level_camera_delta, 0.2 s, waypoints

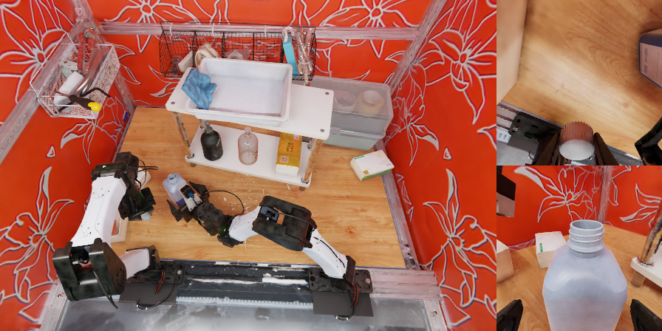R -238 826 425, -72 7 69, 70 0 72, 94. L -341 814 342, 0 100 -3, 87 1 50, 30. Camera 932, 0 84 55, 100 0 0

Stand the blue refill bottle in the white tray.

R491500513503501503499 L512439511498520499470
